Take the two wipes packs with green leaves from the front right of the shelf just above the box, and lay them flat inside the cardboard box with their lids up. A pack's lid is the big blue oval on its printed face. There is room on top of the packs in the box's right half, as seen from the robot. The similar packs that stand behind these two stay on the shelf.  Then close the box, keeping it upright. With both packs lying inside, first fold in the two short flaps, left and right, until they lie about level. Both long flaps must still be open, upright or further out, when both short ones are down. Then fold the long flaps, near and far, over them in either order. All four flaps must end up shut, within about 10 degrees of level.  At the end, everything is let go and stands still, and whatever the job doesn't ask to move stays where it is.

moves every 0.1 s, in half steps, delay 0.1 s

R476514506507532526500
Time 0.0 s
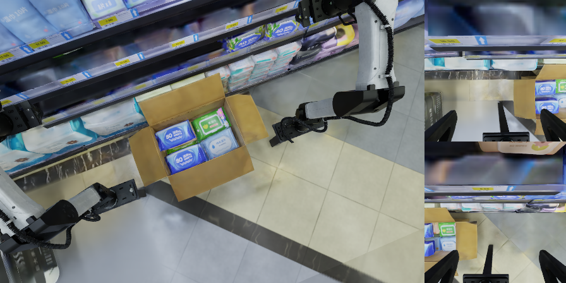C581 R577664373484589543594500535094 L369664291485589542593499536094

R452528514512564552500
R434540505516580566500
R428528503522584572500
R432522511523582575500
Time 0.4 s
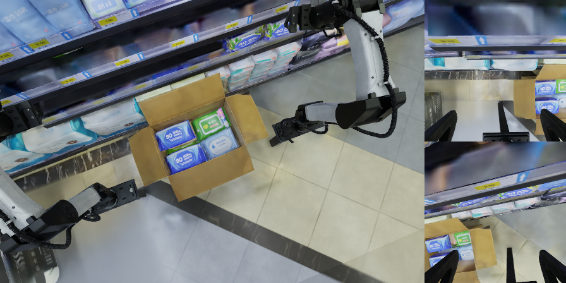C581 R568675369477585547597520510094 L369664291485589542593499536094

R437524519522580577500
R439526530521574581500
R439526537522570583500
R443522549524566590500
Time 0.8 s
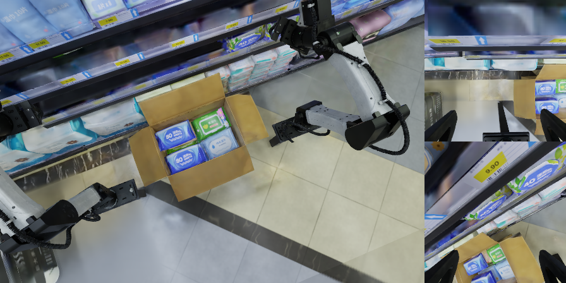C581 R557690368468574559582553478094 L369664291485589542593499536094

R446516557527560593500
R452510565531558599500
R452500570534554603500
R460538555523550586500
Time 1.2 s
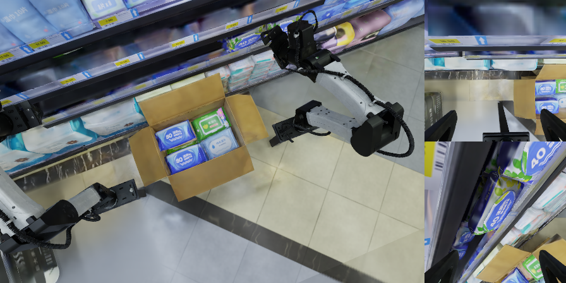C581 R551703371461561569553576463094 L369664291485589542593499536094

R466576539511542568500
R478544530509530548500
R487490529516522536500
R486432537527516530500
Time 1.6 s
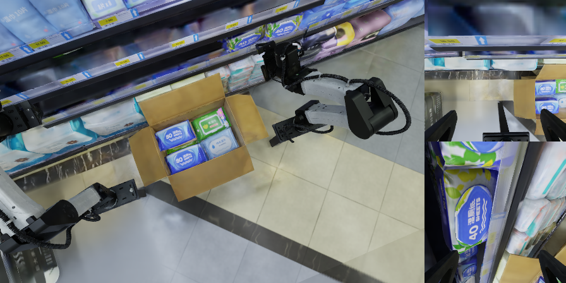C581 R549721372461557572531582452094 L369664291485589542593499536094

R488434532524510522500
R495454519516508515500
R498464516511506511500
R498470512510506508500
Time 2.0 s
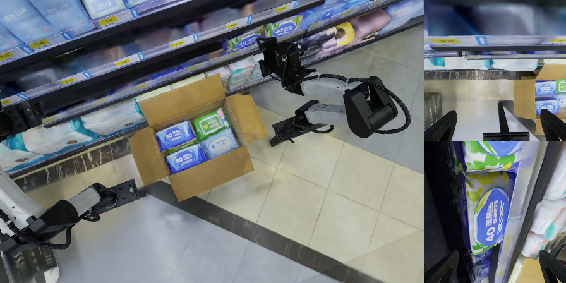C581 R547715375460548578523588457094 L369664291485589542593499536094

R499478508507504505500
R498486506
R499492504
R497496501
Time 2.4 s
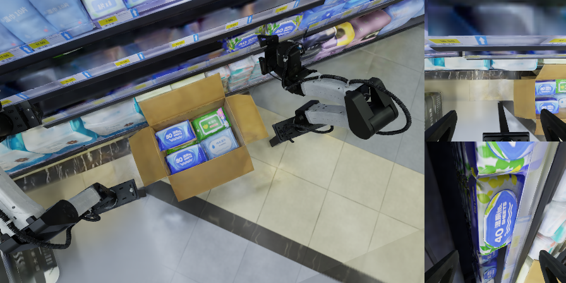C581 R548714376460546579521589459094 L369664291485589542593499536094

R497496501
R497496501
R497496501
hold
hold
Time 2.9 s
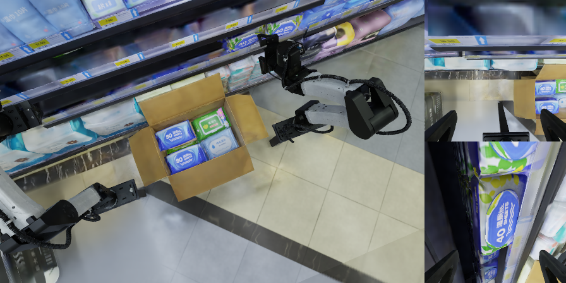C581 R547713376460545580521589460094 L369664291485589542593499536094

hold
hold
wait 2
R486488525514504508460
R474472552532508518460
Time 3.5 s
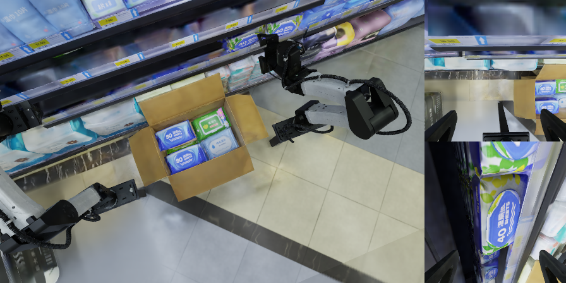C581 R546713378460543581520590462065 L369664291485589542593499536094

R468490563530508516475
R469504559525508514495
R473498550518504509500
R476496547512502507500
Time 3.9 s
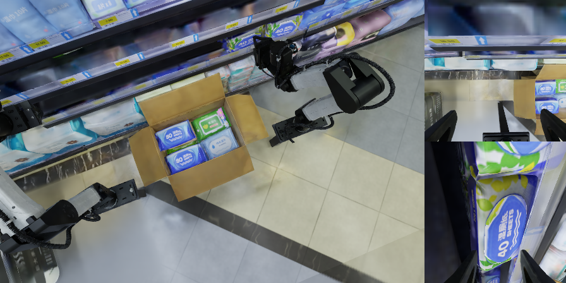C581 R542718384461538584517592466051 L369664291485589542593499536094

R480492542509502505500
R485502539
R488508538
R490510539
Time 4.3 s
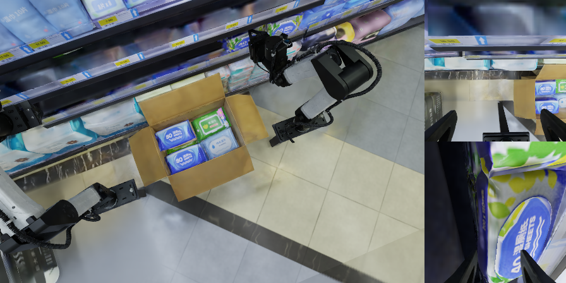C581 R537716391460534585515594469051 L369664291485589542593499536094

R496512526
R501512515
R504512506
R504512506
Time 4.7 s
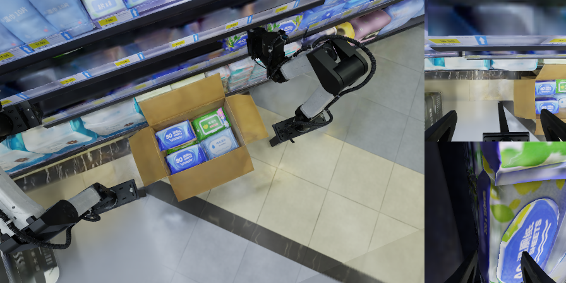C581 R537716393461534585514594469051 L369664291485589542593499536094

R504512506
R504512506
R503510503
R501506503
hold
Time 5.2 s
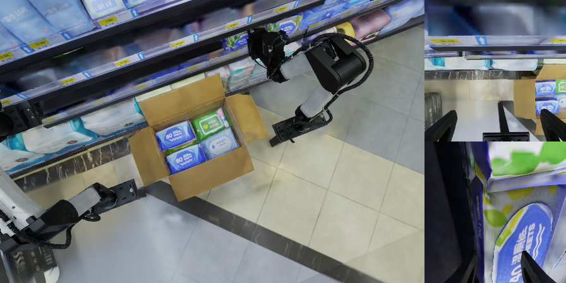C581 R538717394462535586514594468051 L369664291485589542593499536094

hold
hold
hold
R502510494491500495500
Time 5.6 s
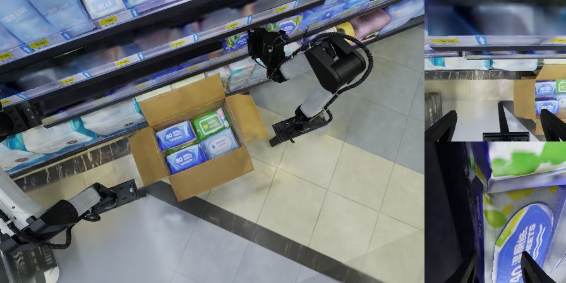C581 R538717394461534586514594469051 L369664291485589542593499536094

R504520491485500490500
R504522489485500490500
R504518489482500491500
R505514487482500491500
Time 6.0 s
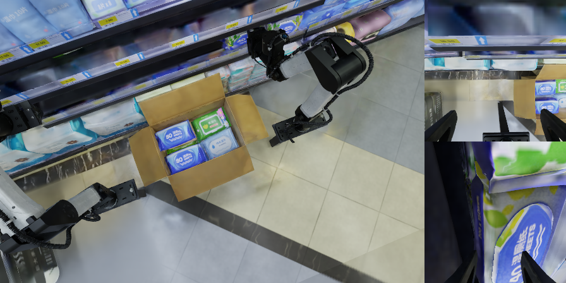C581 R537717395462537585516593467051 L369664291485589542593499536094

R505516487486500492500
R506520485489500496500
R506524483489500496500
R509530482489500496500
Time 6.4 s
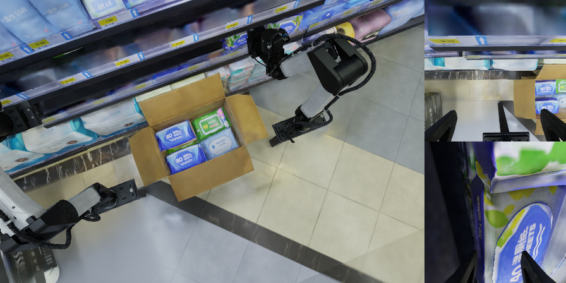C581 R537717395462538584517592466051 L369664291485589542593499536094

R510536480487500495500
R510540478487500495500
R510540478487500495500
R510540478487500495500
R510540478487500495500
R510540478487500495500
R510538480485500494500
R509538482485500494500
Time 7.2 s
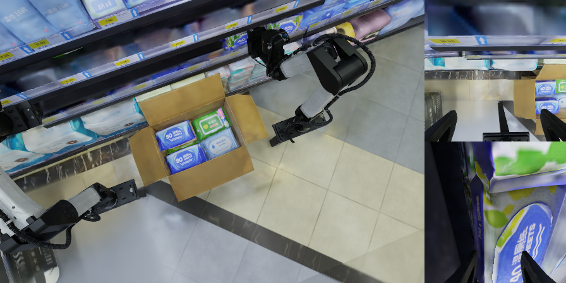C581 R537717395462537585516593466051 L369664291485589542593499536094

R509538482486500492500
R508536484486500492500
R508534486488500493500
R508532486488500493500
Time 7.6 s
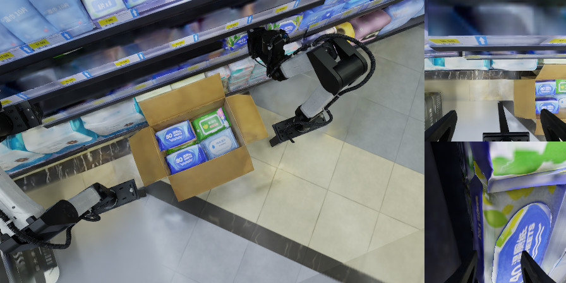C581 R537717394462537584516593466051 L369664291485589542593499536094

R508530486488500493500
R507530488489500494500
R507530488489500494500
R507528488489500494500
R507528488489500494500
R507528488489500494500
R506528489490500492500
R506528489490500492500
R506528489490500492500
R508528490490500492500
R508526490490500492500
R508526490490500492500
R506526489490500492500
R513528482488502491500
R520530471488504491500
R524530464486506491500
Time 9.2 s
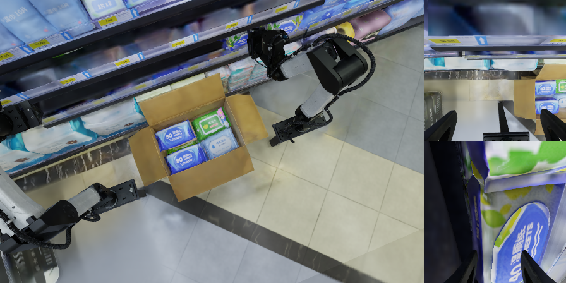C581 R538718394462538584515593465051 L369664291485589542593499536094

R523528462488506491500
R522528464488508491500
R524530466487508489500
R521530474487508489500
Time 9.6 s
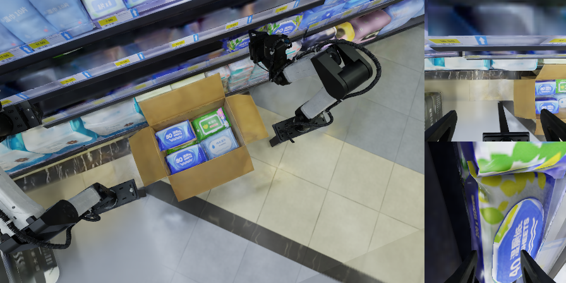C581 R539718389462539584514592464051 L369664291485589542593499536094

R520530475487508489500
R520530475487508489500
R521530474488506487500
R521528472490506488500
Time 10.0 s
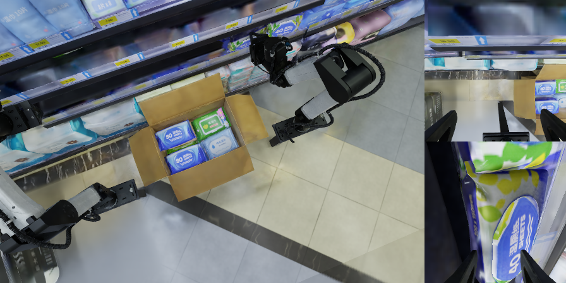C581 R540718387464540584513591462051 L369664291485589542593499536094

R519526473490504488500
R516524474491504490500
R514524480491504490500
R512524485491504490500
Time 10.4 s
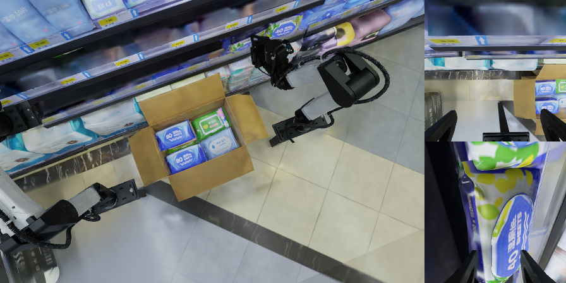C581 R541718384465541584514591461051 L369664291485589542593499536094

R512524490492504488500
R512524490493502489500
R510522491493502489500
R510522491493502491500
R510522491493502491500
R512522492493502491500
R510522491493502489500
R510522491493502489500
R510522491493502491500
R510522491493502491500
R510522491493502491500
R514524486492502488500
R516526480490504488500
R517528477490504488500
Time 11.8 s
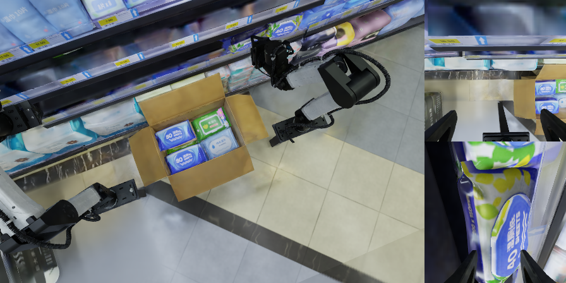C581 R541718384465542584514591461051 L369664291485589542593499536094

R518528475490504488500
R518528475489502489500
R518526475489502489500
R518526475491502490500
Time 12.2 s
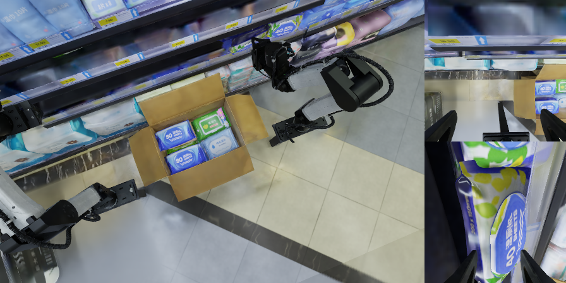C581 R542719381465543584514590460051 L369664291485589542593499536094

R517526477491502490500
R517526477493502491500
R515526478493502489500
R513524482493502489500
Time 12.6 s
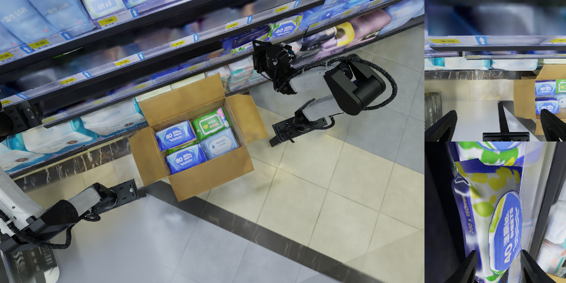C581 R543719379465543583514590459051 L369664291485589542593499536094

R511522487493502491500
R510522491493502491500
R510520491493502491500
R510520491495502492500
R510520491495502492500
R510518491495502492500
R509518493495502492500
R509518493495502492500
R509518493495502492500
R509518493495502492500
R509516493495502492500
R509516493495502492500
R509518493495502492500
R509518493495502492500
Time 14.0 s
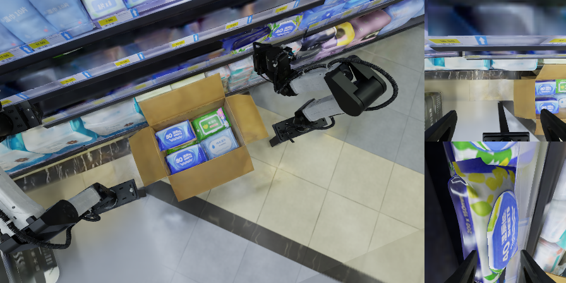C581 R544720378466544583514590458051 L369664291485589542593499536094

R509516493495502492500
R509516493495502492500
R511518489495502492500
R513520488497502492500
R513524483495502492500
R513526482495502492500
R512522485495502492500
R499484508507504503500
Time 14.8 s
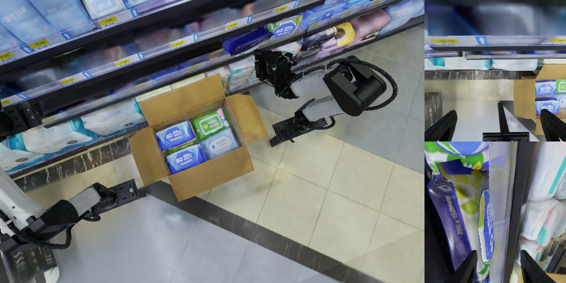C581 R550734369472561574526579445051 L369664291485589542593499536094

R474432535526502516500
R465414547532502523500
R464412549534502524500
R463412548534502524500
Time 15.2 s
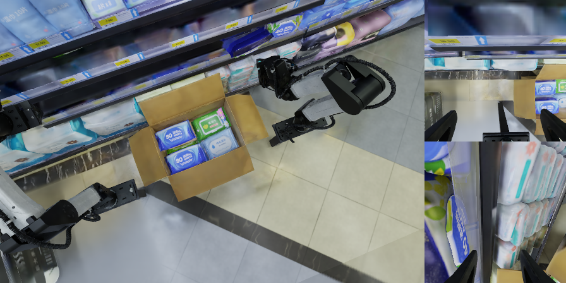C581 R551736368473563573528577443051 L369664291485589542593499536094

R464412549534502524500
R464412549534502524500
R468418546532504523500
R476434536525502518500
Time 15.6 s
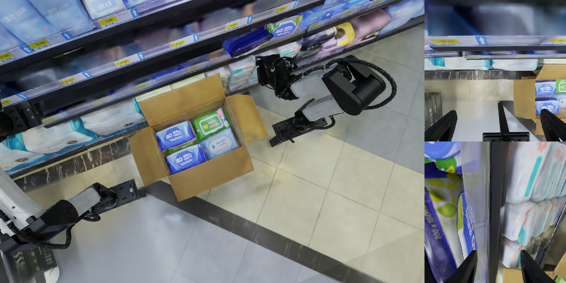C581 R548730372471556577523583449051 L369664291485589542593499536094

R484454524518502513500
R490468515514500509500
R494476511511500506500
R495484507507500505500
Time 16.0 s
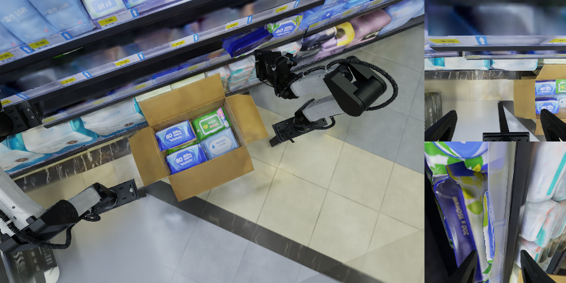C581 R546725374469550581519587454051 L369664291485589542593499536094

R497492503
hold
hold
R501504498
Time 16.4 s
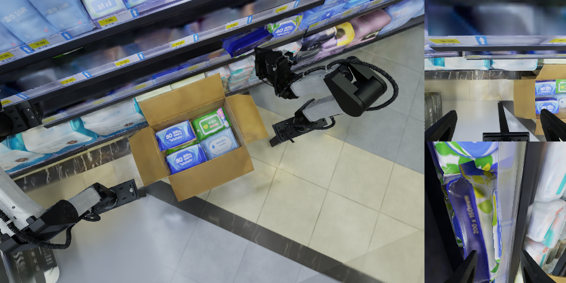C581 R546724375468548582518588455051 L369664291485589542593499536094

R501506498
R501506498
R501504498
R501504498
R501504498
R501506498
R501504498
R516516468479494488540
R533528436458490476540
R522498453457490477524
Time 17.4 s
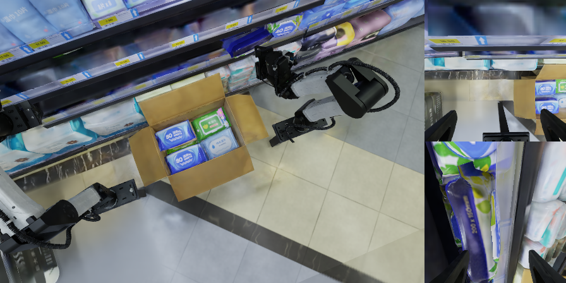C581 R547723373469552580520586453090 L369664291485589542593499536094

R507480477460490483500
R493486506463492486500
R490490522470494489500
R486512525478494491500
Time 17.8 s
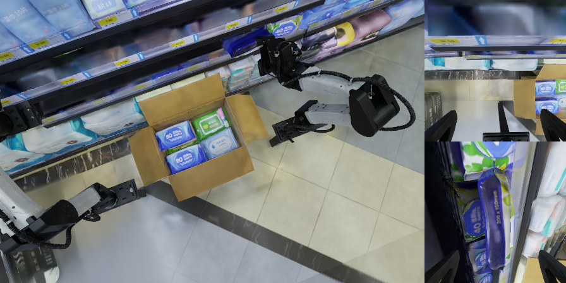C581 R545713377470560574524580445093 L369664291485589542593499536094

R484528524482494495500
R487542518486494497500
R486536520491496501500
R479526526496496505500
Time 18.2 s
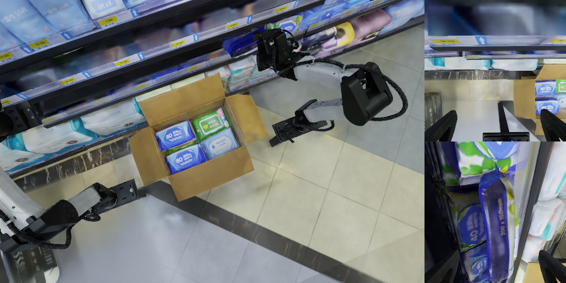C581 R545719379472566570528575440093 L369664291485589542593499536094

R478518530500496506500
R480520531500496506500
R484526526499496504500
R487518518
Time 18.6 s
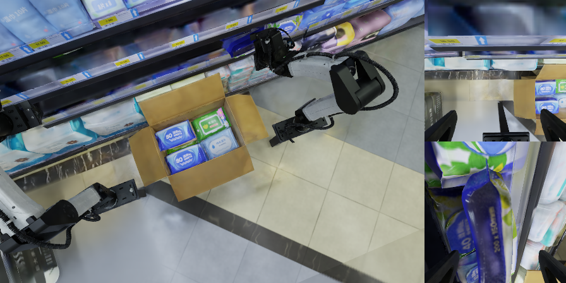C581 R543724383473568569528574439093 L369664291485589542593499536094

R487506512498496506500
R488496508500498506500
R491496507498498506500
R492500505
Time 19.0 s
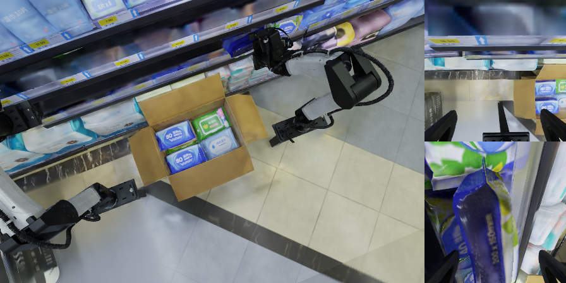C581 R543724384472567569528574439093 L369664291485589542593499536094

R494502504
R496506500
R498506499
R499504497
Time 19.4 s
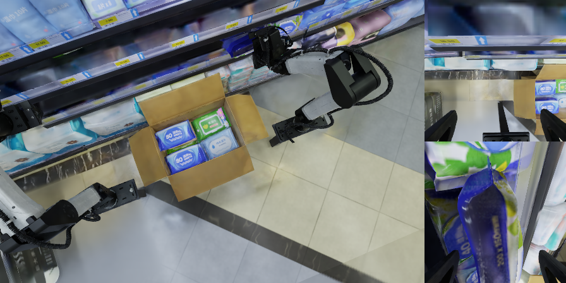C581 R542724385471567568528574439093 L369664291485589542593499536094

hold
hold
hold
R500500500500500500492
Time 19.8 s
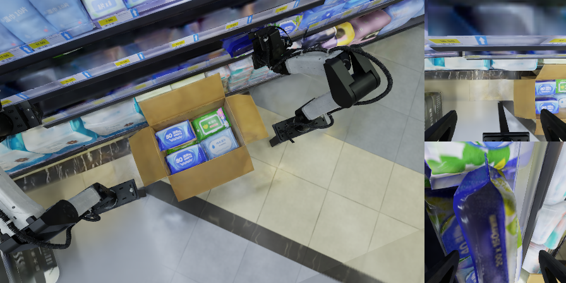C581 R542724384471567568528574439093 L369664291485589542593499536094

R500500500500500500492
R500500500500500500484
R500500500500500500484
R500500500500500500484
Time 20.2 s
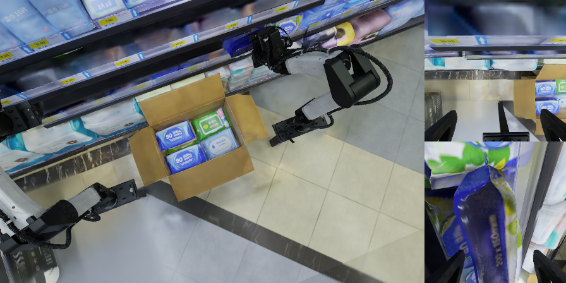C581 R542724384471567568528574439070 L369664291485589542593499536094

R500502500500500500484
R500500500500500500484
R500500500500500500484
R500500500500500500484
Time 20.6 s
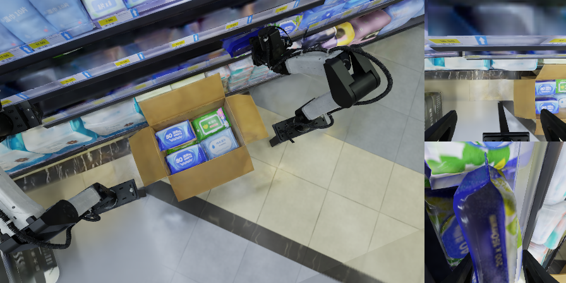C581 R542724385471567568528574439046 L369664291485589542593499536094

R500500500500500500484
R500502500500500500484
R500502500500500500484
R500502500500500500484
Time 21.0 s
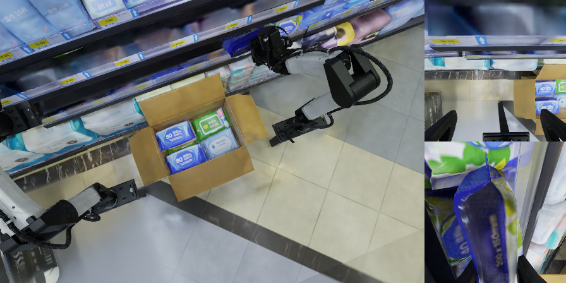C581 R542724385471567568527574439036 L369664291485589542593499536094

R500502500500500500484
R501502498500500500492
R500502500500500500492
R507494488499502497492
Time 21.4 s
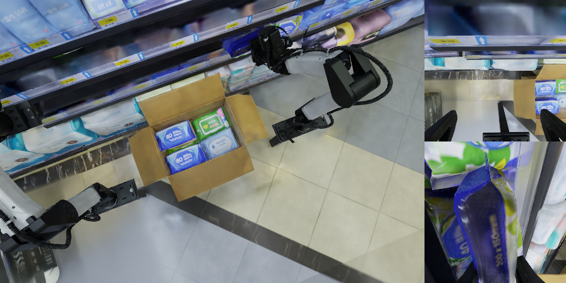C581 R542724385471567568527574439036 L369664291485589542593499536094

R512486475495502496490
R517474461495502496490
R522466453493502495490
R529458434494502493490
